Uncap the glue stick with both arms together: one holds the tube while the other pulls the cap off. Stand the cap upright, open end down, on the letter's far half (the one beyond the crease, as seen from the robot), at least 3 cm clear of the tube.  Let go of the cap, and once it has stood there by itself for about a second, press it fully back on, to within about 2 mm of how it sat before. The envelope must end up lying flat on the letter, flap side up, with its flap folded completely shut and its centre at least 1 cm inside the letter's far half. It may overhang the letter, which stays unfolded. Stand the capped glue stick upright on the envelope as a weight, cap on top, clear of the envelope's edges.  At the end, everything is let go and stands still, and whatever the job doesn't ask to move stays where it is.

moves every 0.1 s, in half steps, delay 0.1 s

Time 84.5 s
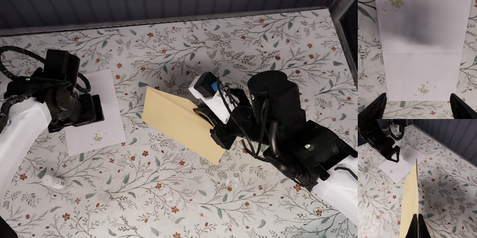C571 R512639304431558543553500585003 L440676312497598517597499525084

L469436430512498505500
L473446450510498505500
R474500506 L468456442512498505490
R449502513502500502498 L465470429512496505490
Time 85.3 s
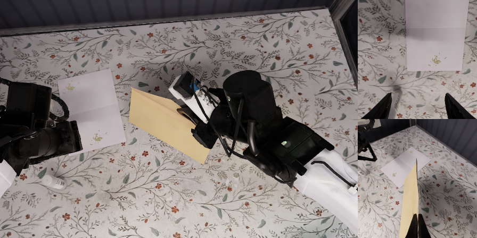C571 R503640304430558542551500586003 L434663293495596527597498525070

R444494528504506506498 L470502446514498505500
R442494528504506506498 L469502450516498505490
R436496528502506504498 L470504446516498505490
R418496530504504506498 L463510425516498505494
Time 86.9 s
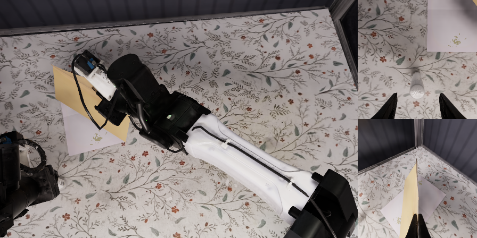C571 R456641318426550545552499585003 L425664272491592539596498526055

R460548527493504491498
R467546520493504491498
R477538508492502493498
R479536507494502494498
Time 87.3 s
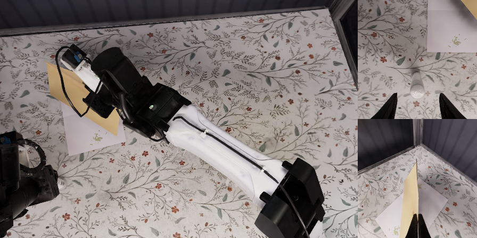C571 R450644322427552545553500585003 L425664272491592539596498526055

R480534505494502494498
R477534508494502496498
R478536506494502494498
R479540507494502494498
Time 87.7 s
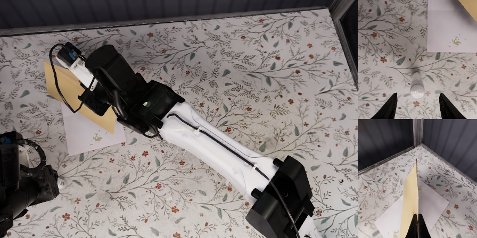C571 R448645324428553545553500585003 L425664272491592539596498526055

R479540507494502494498
R484538505494502494498
R488536501494502494498
R492532499494502496498
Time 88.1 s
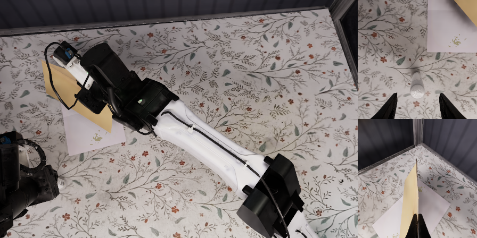C571 R446647325428554544553500585003 L425664272491592539596498526055

R492528499496502496498
R492526499
R492526499
R496520498
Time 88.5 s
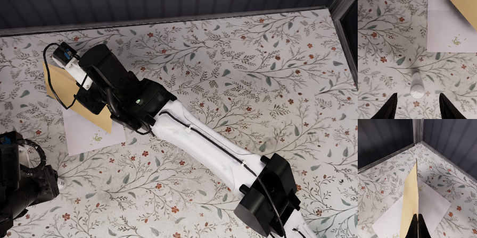C571 R445649325429555544553500585003 L425664272491592539596498526055

R500508500
R500496502
R502492502
R500492502
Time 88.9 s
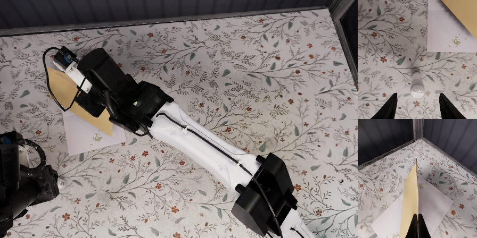C571 R445651325430556544553500585003 L425664272491592539596498526055

R500494502
R500494502
R500494502
R500494502
R500494502
R500494502
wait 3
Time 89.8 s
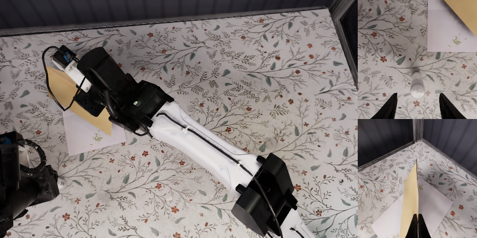C571 R444651325430556544553500585003 L425664272491592539596498526055

R509518509
R519536519502502502498
R524548528
R534546536
R535514550505500508498
R532512554507498509498
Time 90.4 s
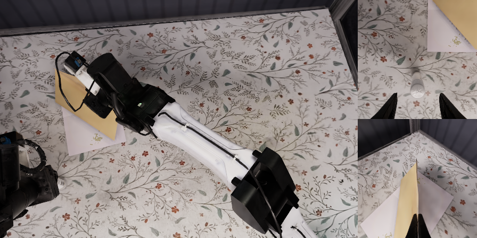C571 R448660328431558544555501584003 L425664272491592539596498526055

R529520548508496505498
R525532540508494501498
R522550534508494495498 L498514502
R520570531509494493498 L498528502
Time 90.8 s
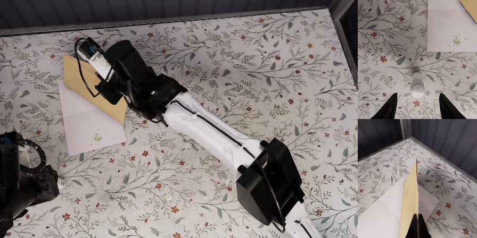C571 R452659336430553548556500583003 L425664272491592539596498526055

R520586527515494483498 L498540504500500502494
R518598523524494478498 L495542510502500502494
R515604515532496470498 L495538516506500502493
R513600515538498469498 L495540520
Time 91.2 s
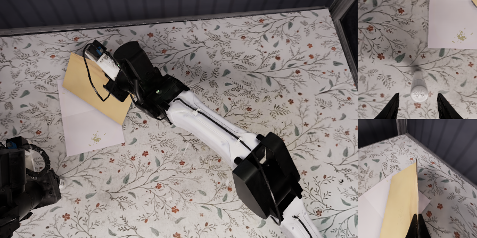C571 R455667341432552551555490583003 L425670271491593537596499526049

R511588513544498469498 L495526518
R503576508548498469498 L495512518
R498562500540498475498 L495502518
R496550498529498482498 L495502514
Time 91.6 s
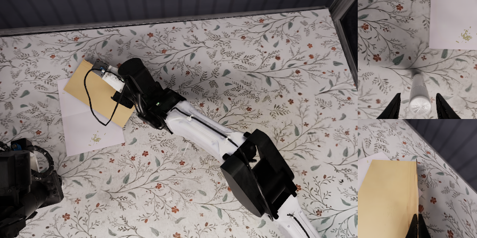C571 R458679344439551560551467579003 L425674271491592538596499527046

R500534498517500489514 L495504510
R504524500511500493508 L498504506
R506522500506500494505
R504526496
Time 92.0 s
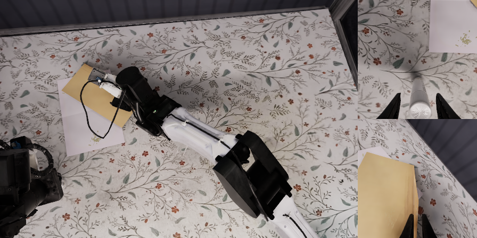C571 R457681344441548565549458576011 L424674273490591539596499526046

R506528494
R506530494
R505530492
R497516492486500505506 L500500498498500500466
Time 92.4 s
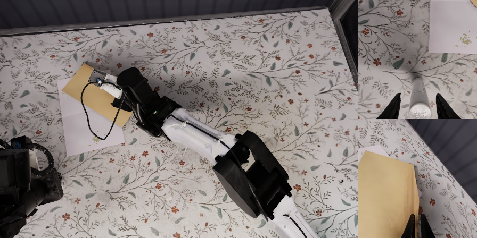C571 R457682344441548565548456576010 L424674273490591539597499526046

R489502489473500514506 L500500498498500500466
R483490485462498523511 L500500498498500500481
R477478486456498529508 L500500498498502498488
R475478482452498527515 L500500498498502498488
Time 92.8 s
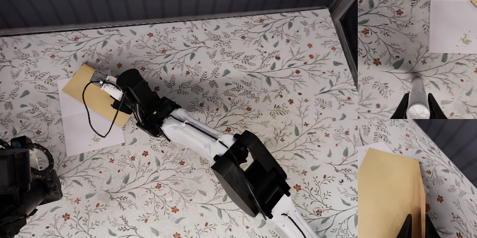C571 R456684342439551561550465579020 L424674273490591539597499526025

R473484478448500523511 L500500498498500498488
R478502472443500512520
R482516467439502506514
R488530465448500500516
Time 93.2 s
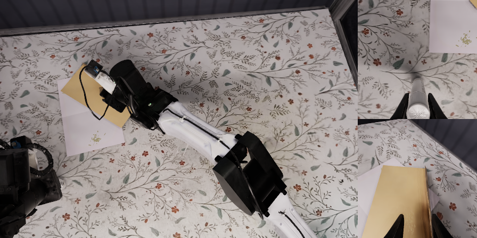C571 R450680340433555551553487584042 L424674273490591539597499526025

R494538464458500497509
R498540466468500496505
R500528474476500498500
R497518480482500501500
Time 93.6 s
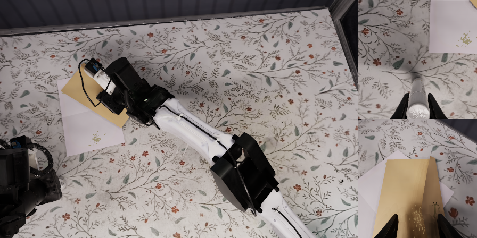C571 R450685338434562543554499584053 L424674273491592539597499526025

R495508484488500501500
R493508485490498501500
R493512485492498501500
R493514485492498501500
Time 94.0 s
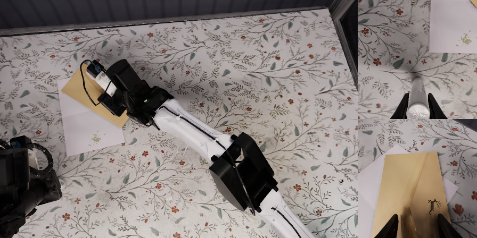C571 R450688337435564541555502584053 L424674273491592539597499526025

R493508485492498501500
R493504487494498504500
R493502487494498504500
R493504487494498502500
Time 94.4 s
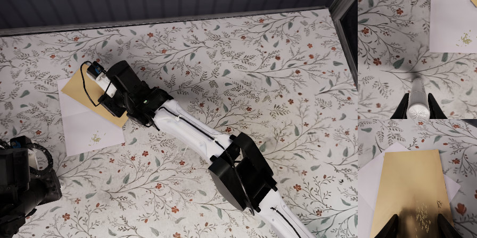C571 R450689337435564541555503583053 L424674273491592539597499526025

R493502487494498502500
R495504488494498502500
R495502488494498502500
R495504488494496502500
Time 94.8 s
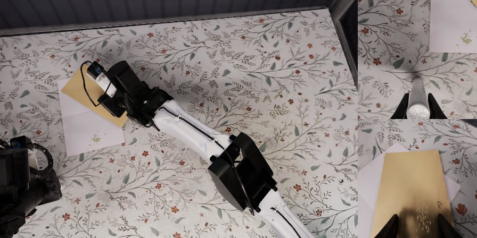C571 R450689337435564541555503583053 L424674273491592539597499526025

R497504490
R499504492
R500504496
R502504496
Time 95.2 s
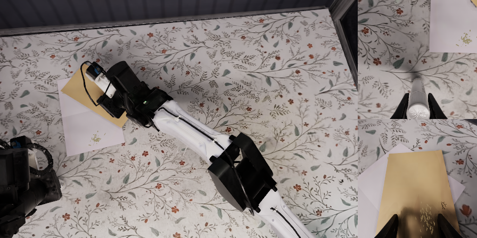C571 R449689336434564539554505584053 L424674273491592539597499526025

R502504496
R502504496
R502504496
R502504498
R502504498
R502504498
R502504500
R502504500
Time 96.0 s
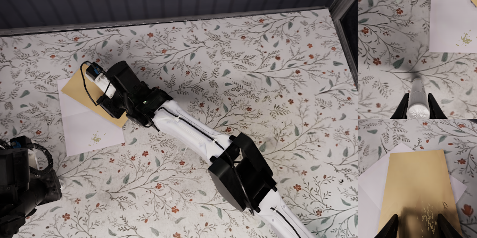C571 R449689335433564538554506584053 L424674273491592539597499526025

R502504500
R509460493 L505456510
R515418485 L509414521
R533406464 L513396541
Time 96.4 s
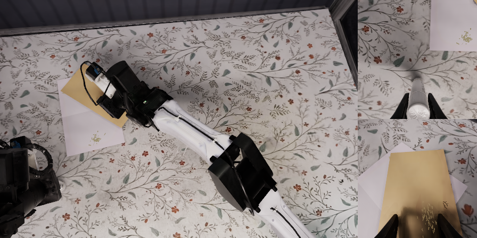C571 R449689335433564538553506584053 L424674272491592537597499526025

R548394449 L516406553506498500490
R550380445508502507500 L521432548
R526378474515504513500 L512462529
R519372481519504517500 L513472543
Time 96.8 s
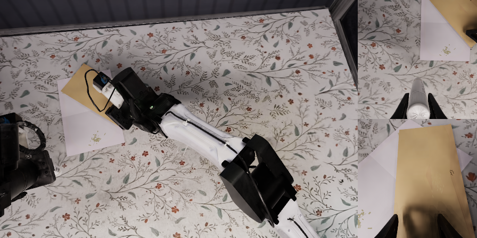C571 R458687324439573531553509584053 L427658280492592538597497526025

R523372482521504519500 L514482557504496504490
R538376467519506517500 L521484580506496504490
R523378484521506519500 L515484567508496505490
R519372487525506522500 L515484569510496505490
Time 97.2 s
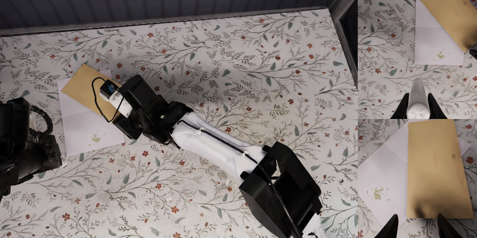C571 R465681315440574529553510584053 L430657287492594534596498526025

R523376484525506522500 L515482575512496505490
R540384467521506517500 L520484592512496505490
R527390482521506517500 L515488573512498503490
R525384484521506517500 L517488573512496503490
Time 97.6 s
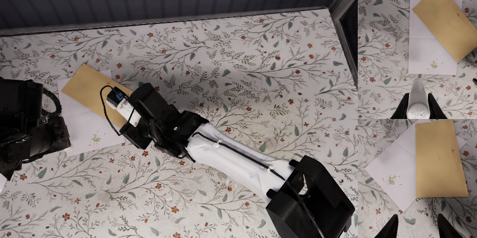C571 R470674308439573530552509585053 L433656296492594534596499527025

R529388480521506517500 L519484577512496503490
R545394463517506515500 L525482596512498503490
R534402476519506515500 L519488573510498505490
R534400476519508515500 L517492567508498505490
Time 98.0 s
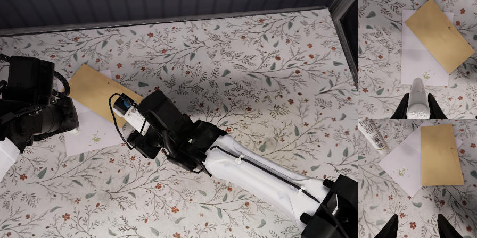C571 R476667301437571531552509585053 L436656307492593535596498528025

R540408471517508513500 L517492569508496505490
R551412457513508511500 L522488588510496505490
R538416473513506511500 L517492569510498505490
R522428494515506513500 L519494567508498505490
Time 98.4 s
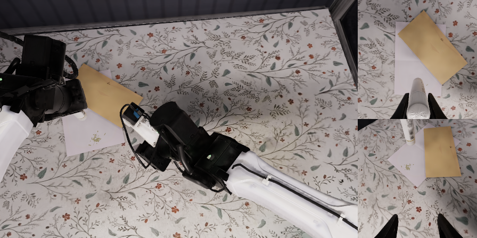C571 R482660293436570532552508585053 L439656317492593535596498528025

R511448509513508511500 L521494574506496504490
R509464511511508509500 L526490588508496505490
R507462513511508509500 L526508582508498505490
R505458512513506509500 L522522564504498504490
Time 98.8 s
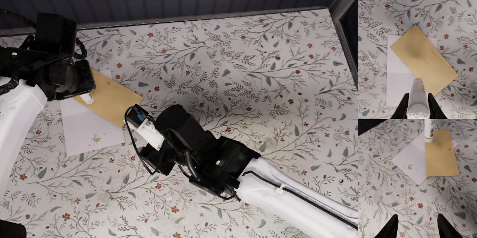C571 R483657292436569532552508585053 L443656328492593536596497529025

R505458512513506509500 L516524553504498504490
R503458512513506509500 L513514545506498504490
R499462512511504511500 L512514537508498505490
R497474510507502509500 L510512533508498505490
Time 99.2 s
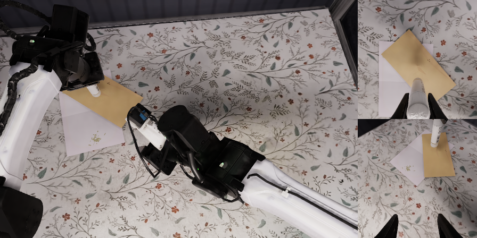C571 R484654292435567536553506584053 L445661334491593534596498529025

R498492506 L510512535508498505490
R500502504 L508512537510498505490
R500506502 L508510533510498505490
R500504502 L508508531510500505490
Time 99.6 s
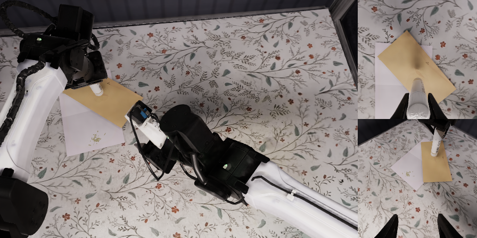C571 R483651293433564538554506584053 L446663336491594534596498529025

R500504502 L510508533510500503490
R500506500 L510508537512500503490
R500506500 L508504533512500503490
R500506500 L508498531512500503490
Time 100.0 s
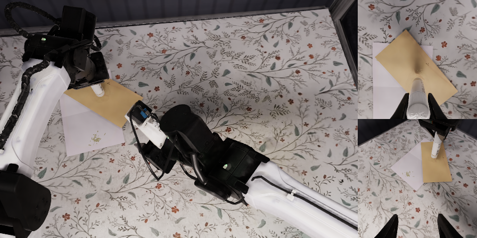C571 R483651293433564538554506584053 L446666337491594533596499529025

R500506500 L508494529512500503490
R500506498 L508492529512500503490
R500504498 L508494525512500503490
R500504500 L506496524512500503490
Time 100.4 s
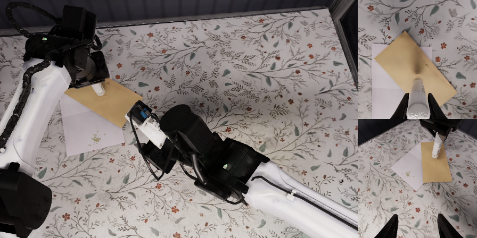C571 R483651293433564538554506584053 L446666338491594533596499529025

R500504500 L505496520510500503490
R500504500 L503498514506498502490
R500504500 L499500508
R500504500 L498500504
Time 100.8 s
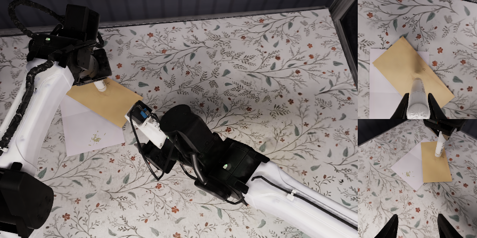C571 R483651293433564538554506584053 L447666341490592537596499529025

R500504500
R500504500 L500494500
R500504500 L500496500
R500504500 L500496500
R500504500
hold
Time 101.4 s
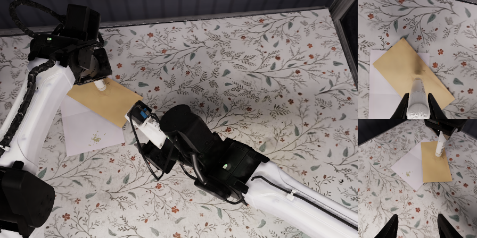C571 R483651293433564538554506584053 L447666341489592537595499530025

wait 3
L500512498500502500490
L500522498502502500490
L500528498
L500522496
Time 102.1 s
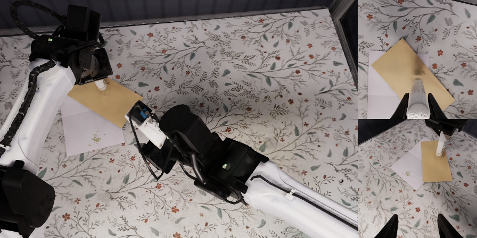C571 R483652293434565538554506584053 L447668341489592537595499530025

L502506500506500500490
L502502502508500501490
L502506498506500500490
L502502498508500501490
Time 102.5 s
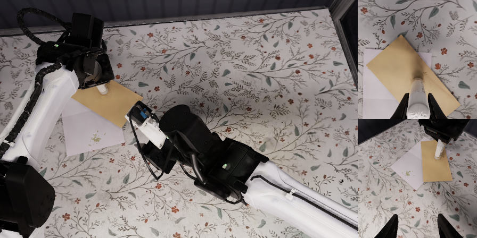C571 R483652293434565538554506584053 L447672341489592537595500530025

L502506498506502500490
L500506498
L500506500
L502506498
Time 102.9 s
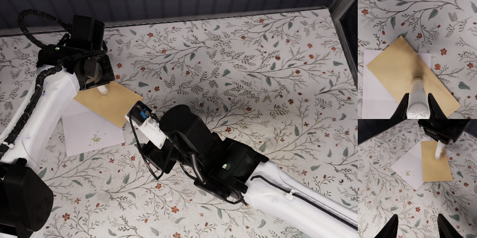C571 R483652293434565538554506584053 L447672341488591539595500530025

L500506498
L500506498
L500506498
L502506498
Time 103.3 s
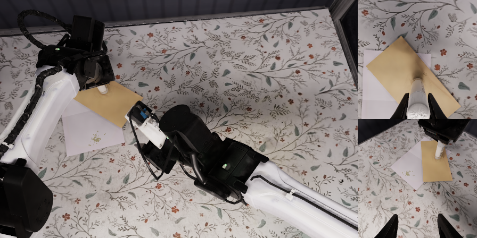C571 R483652293434565538554506584053 L447672341488591540595499530025

L502506498
L502506498
L500506500
L502506500
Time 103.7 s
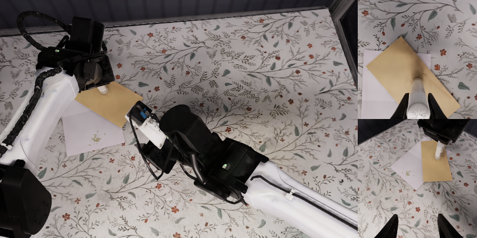C571 R483652293434565538554506584053 L447672341489591540595499530025

L502506500
L500506500
L500506500500500500536
L500506500500500500536
L500504498498500500524
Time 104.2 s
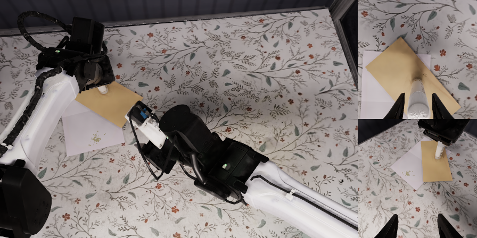C571 R483652293434565538554506584053 L447672341489591541596499529035

L500496498
L500496498
L500496498
L503472486
L508448474
L503426450
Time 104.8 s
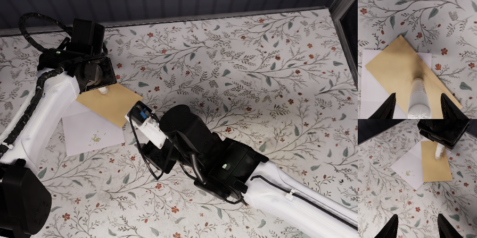C571 R483652293434565538554506584053 L447674340488591539596500529059

L497406430
L489402423506498498500
L483414431508496499500
L486442447506496498500
